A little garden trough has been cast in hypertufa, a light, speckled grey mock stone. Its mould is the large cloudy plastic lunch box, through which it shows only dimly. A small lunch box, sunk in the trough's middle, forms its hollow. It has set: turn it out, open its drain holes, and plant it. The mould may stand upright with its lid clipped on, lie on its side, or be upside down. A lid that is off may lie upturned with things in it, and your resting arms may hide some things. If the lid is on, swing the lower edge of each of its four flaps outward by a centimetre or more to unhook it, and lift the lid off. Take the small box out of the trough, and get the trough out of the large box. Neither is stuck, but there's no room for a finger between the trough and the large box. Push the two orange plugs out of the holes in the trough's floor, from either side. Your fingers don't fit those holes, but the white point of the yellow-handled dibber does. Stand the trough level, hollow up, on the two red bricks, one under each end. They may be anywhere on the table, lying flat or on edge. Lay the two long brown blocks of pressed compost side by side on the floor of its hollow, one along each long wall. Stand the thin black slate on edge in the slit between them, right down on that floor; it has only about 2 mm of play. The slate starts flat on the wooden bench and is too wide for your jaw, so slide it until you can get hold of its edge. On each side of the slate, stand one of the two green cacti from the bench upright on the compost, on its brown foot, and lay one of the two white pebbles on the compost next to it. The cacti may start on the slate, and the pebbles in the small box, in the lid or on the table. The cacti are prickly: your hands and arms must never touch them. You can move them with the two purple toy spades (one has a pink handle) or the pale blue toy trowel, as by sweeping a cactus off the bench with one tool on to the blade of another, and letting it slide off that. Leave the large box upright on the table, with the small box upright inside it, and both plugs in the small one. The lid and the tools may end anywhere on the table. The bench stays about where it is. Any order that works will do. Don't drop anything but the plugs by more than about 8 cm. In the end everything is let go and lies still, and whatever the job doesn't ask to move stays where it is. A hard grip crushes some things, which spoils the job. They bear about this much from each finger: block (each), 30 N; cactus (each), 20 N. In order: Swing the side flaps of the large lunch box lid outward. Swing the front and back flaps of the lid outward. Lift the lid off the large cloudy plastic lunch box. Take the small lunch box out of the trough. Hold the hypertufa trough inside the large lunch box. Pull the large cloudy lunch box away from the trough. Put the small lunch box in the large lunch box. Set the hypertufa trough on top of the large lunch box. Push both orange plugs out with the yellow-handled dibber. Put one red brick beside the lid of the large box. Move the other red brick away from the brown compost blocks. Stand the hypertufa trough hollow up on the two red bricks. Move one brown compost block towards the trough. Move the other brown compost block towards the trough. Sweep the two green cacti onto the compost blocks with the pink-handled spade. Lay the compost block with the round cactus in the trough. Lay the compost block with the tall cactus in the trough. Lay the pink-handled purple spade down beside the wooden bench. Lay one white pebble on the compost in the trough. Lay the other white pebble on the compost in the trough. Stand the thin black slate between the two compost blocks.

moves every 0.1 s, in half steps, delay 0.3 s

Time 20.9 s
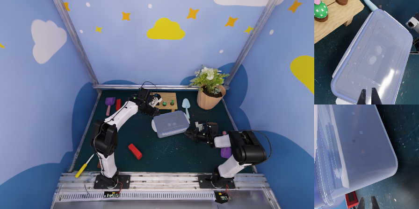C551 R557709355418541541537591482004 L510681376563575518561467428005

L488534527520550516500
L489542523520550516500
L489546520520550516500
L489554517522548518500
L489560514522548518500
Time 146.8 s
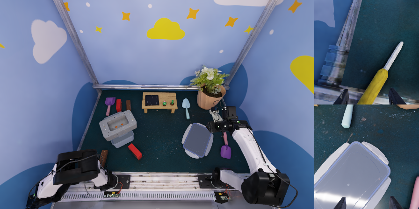C551 R593681353491587549598499519048 L391707294488570570599501517046

hold
hold
hold
L500518497
L500530494499502499500
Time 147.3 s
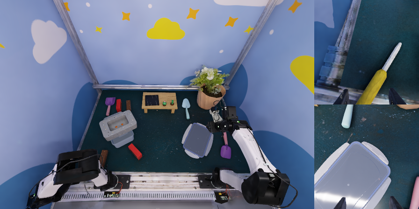C551 R593681353491587549598499519048 L392707294488570570599500517046

L498532493
L494534492
L493532490
L493532490
L493528490
L491526492
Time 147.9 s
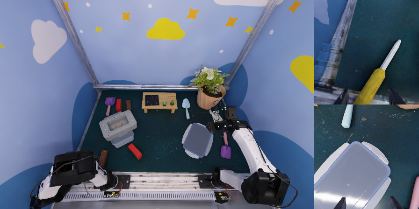C551 R593681353491587549598499519048 L393712294490570571599498516046

L493526493
L493528493
L493526493
L493518493
L493514493
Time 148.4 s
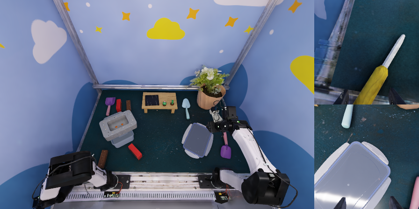C551 R593681353491587549598499519048 L393715294490570571599498516046

L496510493
L497510494
L497510494499502499460
L497510494499502499460
L497506494497502500475
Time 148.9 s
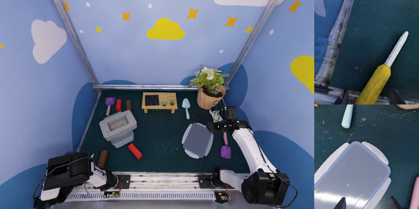C551 R593681353491587549598499519048 L392716293489570571599500516046

L497506494494502500483
L497506494494502500483
L497506494494502500483
L497506494
L497506494
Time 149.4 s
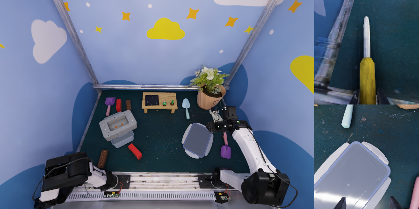C551 R593681353491587549598499519048 L392717293490569572599498516018

L497506494
L497506494
L497506494
L497506494
L497506494
L497506494
L498474496494502503490
L500442497493504504490
L507420507488514513490
L518406522488522522490
L534412537487530523490
L541420541487532523490
L539422540487532523490
L537422537485532525490
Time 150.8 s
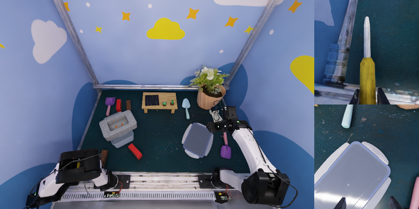C551 R593681353491587549598499519048 L392706294486575565599513506018

L535422536484532526490
L536424534484532526490
L538426533484532526490
L538426533482530527490
L538426533482530527490
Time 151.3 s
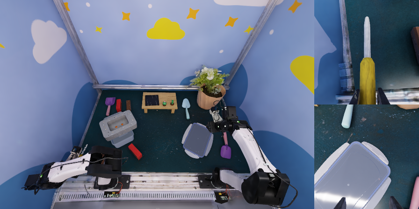C551 R593681353491587549598499519048 L397691301485580558593532480018

L536426531484530529490
L536428529484528529490
L536430529482526527490
L536430529483524530490
L535430527483522530490
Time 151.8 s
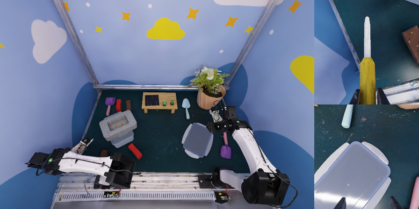C551 R593681353491587549598499519048 L403677308481584551573547451018

L533432523483520530490
L532432522483520533490
L532432522483518533490
L530436523483516533490
L528440523484514534490
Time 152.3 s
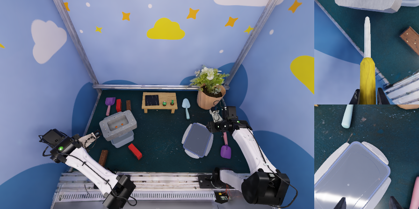C551 R593681353491587549598499519048 L411665316475585547550553431018

L526444525483512536490
L526448525484512537490
L526450527487512537490
L526456530490512537490
L528460532493512537490
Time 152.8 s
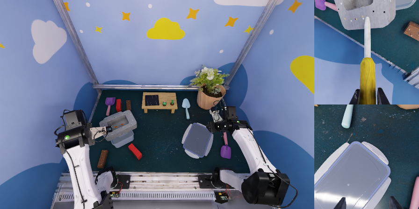C551 R593681353491587549598499519048 L420654324468585543519550415018

L529466536497514535490
L531472540498514534490
L531476543500516533490
L531476546500518533490
L533480550497520533490
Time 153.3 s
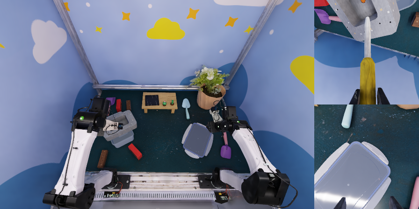C551 R593681353491587549598499519048 L430651335457582539491539409018

L534484551494522536490
L534488554491526536490
L534490554487528537490
L525486546490524531490
L520484538492522526490
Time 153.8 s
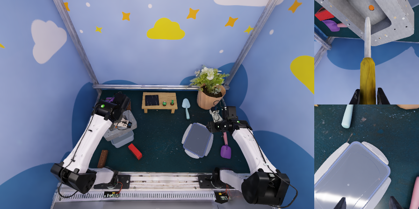C551 R593681353491587549598499519048 L439652346448575541468527409018

L515482528495518523490
L515482528495518523490
L521490533491520524490
L521496533489520526490
L518498531491520524490
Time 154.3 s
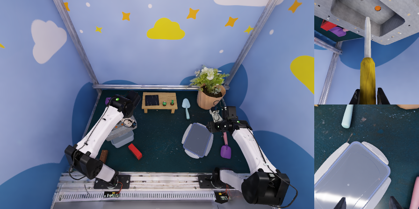C551 R593681353491587549598499519048 L444653354442570541451511413018

L511490521495516517490
L505492513502510510490
L502494507506504505490
L502500504506502503490
L500506503
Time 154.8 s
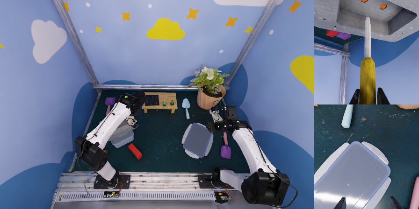C551 R593681353491587549598499519048 L448655360439567542441497419018

L501510501
L501510501
L500506500
L500500500
L500494500506500503490
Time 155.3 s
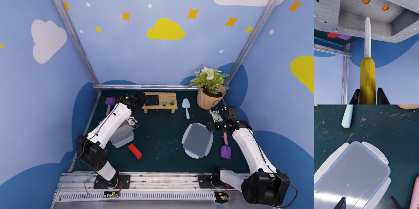C551 R593681353491587549598499519048 L448658361438567542441496419018

L499492499
L497492497
L498492496
L498492496
L498492496
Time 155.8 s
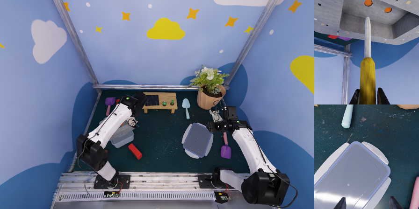C551 R593681353491587549598499519048 L448659361438566543441497419018

L497492497
L497494497
L499494499
L499496499
hold
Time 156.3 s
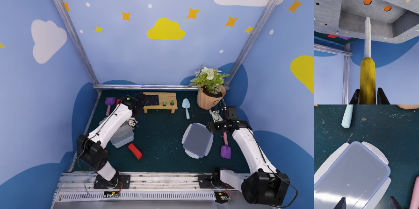C551 R593681353491587549598499519048 L448659361437565543441496420018

hold
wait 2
L500510497
L500518497
L501524496500500497490
L501524499
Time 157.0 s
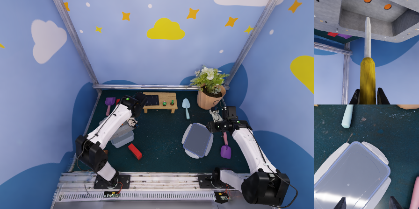C551 R593681353491587549598499519048 L448658361438565544441498419018

L503524500
L504526501504500496490
L506518503
L506510503
L507510504
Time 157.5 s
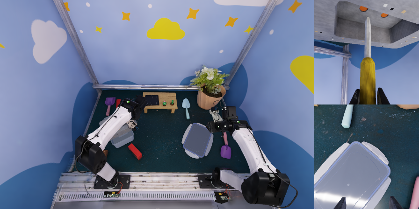C551 R593681353491587549598499519048 L447663360437565543441497419018

L506518503
L503524503
L503526503
L503528503
L503534503
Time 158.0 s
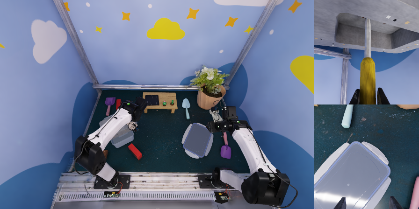C551 R593681353491587549598499519048 L447667360438565544441498419018

L503524503
L503514503
L504492501
L503476500
L501462499
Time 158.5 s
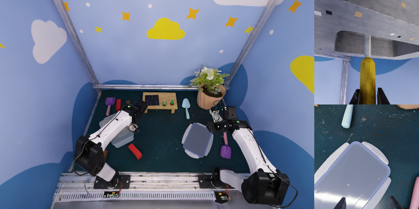C551 R593681353491587549598499519048 L447670360438564545441500419018

L500454497
L487462488
L477474481493500499490
L475482480493502499490
L474490481493502499490
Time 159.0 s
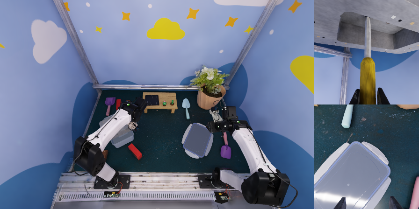C551 R593681353491587549598499519048 L447664360438564546441502419018

L477498484493502499490
L478508485492502500490
L481508488493502499490
L483508489493502499490
L484506493494502497490
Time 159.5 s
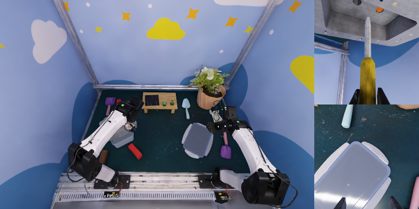C551 R593681353491587549598499519048 L443661356438564546441501419018

L486506495496502496490
L491506497496502496490
L497506500
L500506503
L500508503
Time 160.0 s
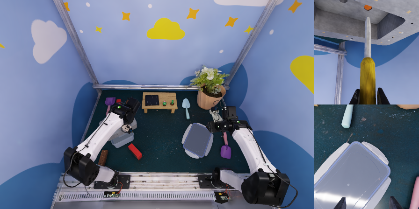C551 R593681353491587549598499519048 L439661354437564545441499419018

L500508503
L500506503
L501506501
L501504501
hold
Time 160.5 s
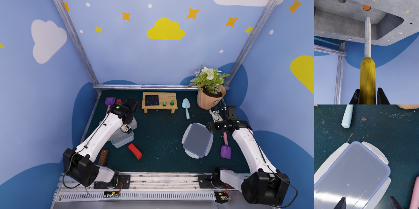C551 R593681353491587549598499519048 L439661354439565545441499420018

hold
hold
L499508501
L500514503
L500520503
L500520503
